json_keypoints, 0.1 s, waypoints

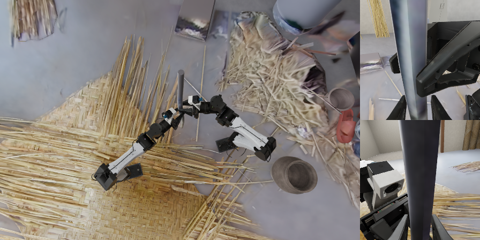R 241 -75 482, 31 95 -7, 94 -32 -13, 33. L 231 -75 431, 46 -89 -8, -88 -46 10, 33. Camera 2 -7 1480, 17 -5 -98, -27 -96 0
{"right": {"points": [203.4, -188.5, 490.7, 216.5, -66.5, 485.7, 265.8, -83.4, 479.0]}, "left": {"points": [176.3, 31.7, 439.9, 207.5, -87.1, 433.5, 254.5, -62.4, 428.0]}}

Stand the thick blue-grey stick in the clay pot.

{"right": {"points": [203.9, -189.0, 490.0, 232.2, -72.2, 483.7, 251.0, -78.6, 481.2]}, "left": {"points": [177.1, 31.9, 441.1, 198.4, -91.8, 436.3, 264.2, -57.8, 428.7]}}
